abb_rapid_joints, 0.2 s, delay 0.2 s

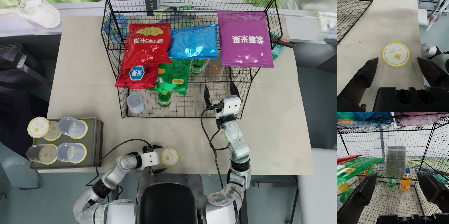R joints -30 -35 -12 -27 46 45 -11, 390 -178 234, 99 15 2, 15 -99 0, 82. L joints -3 53 -24 -39 -18 30 -43, 155 28 28, 11 -81 -58, -99 -14 2, 81. Camera 136 -3 843, 26 0 -96, -3 -100 -1
T_ROB_R: MoveAbsJ [-30.2,-34.8,-11.9,-27.4,45.9,45.5,-10.9], vmax, fine, tool0;
T_ROB_R: g_MoveTo 81.5;
T_ROB_L: MoveAbsJ [-2.8,52.6,-23.6,-39.5,-18.1,29.9,-43.0], vmax, fine, tool0;
T_ROB_L: g_MoveTo 81.4;

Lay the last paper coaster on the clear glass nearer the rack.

T_ROB_R: g_MoveTo 82.0;
T_ROB_L: MoveAbsJ [-3.9,49.8,-27.2,-31.0,-14.4,23.5,-43.7], vmax, fine, tool0;
T_ROB_L: g_MoveTo 82.0;
